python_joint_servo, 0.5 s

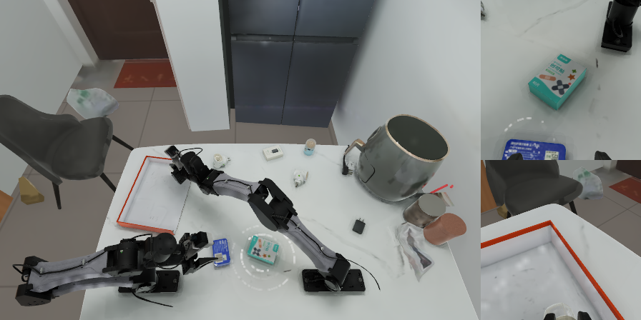R joints 55 148 120 8 2 0, 420 269 107, 57 74 -36, 79 -61 1, 16. L joints -79 23 23 -30 -2 -4, 58 84 166, 21 -84 -50, -96 -27 3, 47. Camera -166 -24 980, 57 2 -82, 0 -100 -3
right.servo_j([0.952, 2.592, 2.089, 0.140, 0.034, -0.005])
right.gripper.move(0.016)
left.servo_j([-1.372, 0.403, 0.404, -0.520, -0.036, -0.061])
left.gripper.move(0.047)

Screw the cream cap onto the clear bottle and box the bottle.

right.servo_j([0.951, 2.597, 2.092, 0.136, 0.011, -0.021])
right.gripper.move(0.000)
left.servo_j([-1.372, 0.403, 0.404, -0.520, -0.036, -0.058])
